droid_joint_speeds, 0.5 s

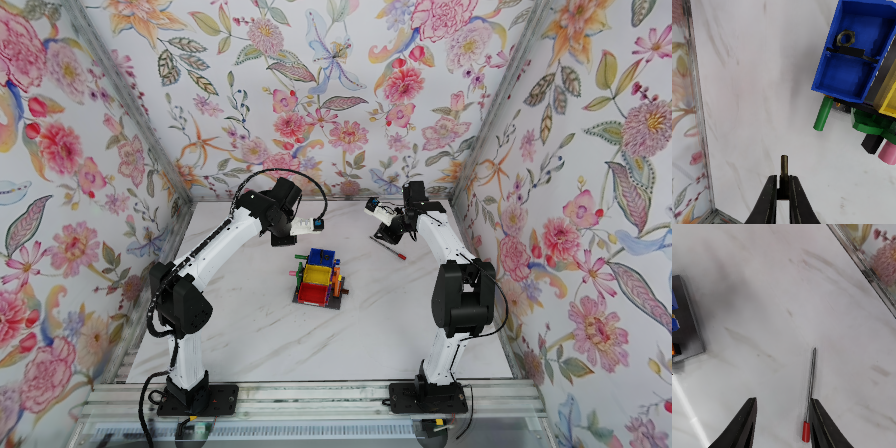R joints 3 107 91 -47 -25 -50, 448 -209 173, 40 44 -80, 84 -54 12, 39. L joints -31 114 115 -68 -6 57, 406 75 209, 38 -11 -92, -92 -7 -38, 11. Camera -120 -61 901, 64 0 -77, -1 -100 0

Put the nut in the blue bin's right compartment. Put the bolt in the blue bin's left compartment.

[-0.37, 0.07, -0.37, 0.43, -0.37, -0.12, 0.58, -0.30, 0.13, 0.06, 0.05, -0.11, -0.28, 1.00]
